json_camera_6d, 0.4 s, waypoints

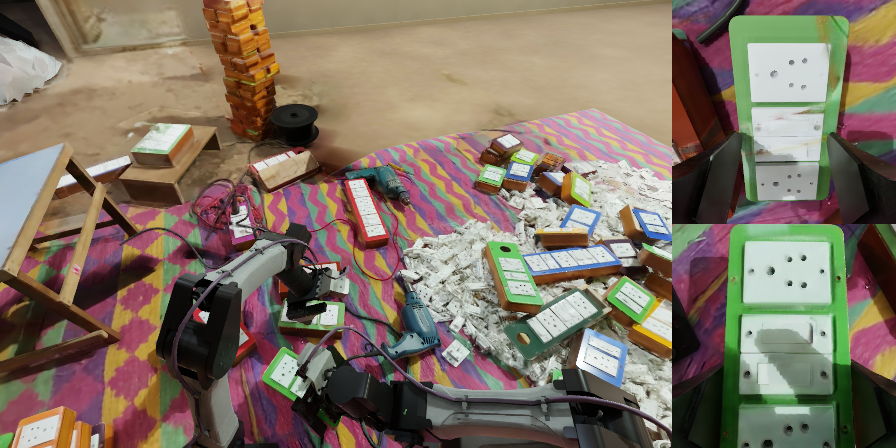R -49 346 677, -74 5 67, 49 -64 59, 81. L -65 218 839, 47 66 59, -10 70 -71, 69. Camera 816, -2 -70 -72
{"right": {"position": [-0.049, 0.346, 0.677], "rotation": [-0.451, -0.771, -0.451, 0.492, -0.635, 0.595], "gripper": 0.081}, "left": {"position": [-0.065, 0.218, 0.839], "rotation": [0.876, -0.277, -0.395, -0.097, 0.701, -0.707], "gripper": 0.069}}

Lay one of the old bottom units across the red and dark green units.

{"right": {"position": [-0.050, 0.345, 0.677], "rotation": [-0.450, -0.771, -0.451, 0.493, -0.635, 0.595], "gripper": 0.065}, "left": {"position": [-0.067, 0.235, 0.854], "rotation": [0.889, -0.279, -0.363, -0.096, 0.661, -0.744], "gripper": 0.070}}
